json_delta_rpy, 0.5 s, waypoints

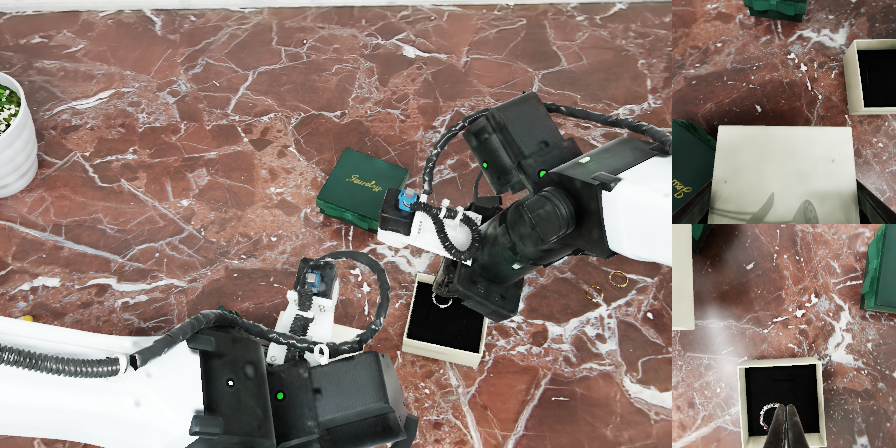R 230 -126 82, 13 40 -91, 95 -31 0, 2. L 147 11 76, 61 -15 -78, -25 -97 -1, 88. Camera -119 -12 727, 55 0 -83, -1 -100 0

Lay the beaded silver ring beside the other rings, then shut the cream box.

{"right": {"position": {"x": 48.9, "y": -130.6, "z": -25.9}, "rotation": {"roll": -1.0, "pitch": 1.4, "yaw": -13.9}, "grip": 0.00}, "left": {"position": {"x": 30.5, "y": -105.9, "z": 17.9}, "rotation": {"roll": 0.2, "pitch": -0.1, "yaw": 1.0}, "grip": 0.90}}
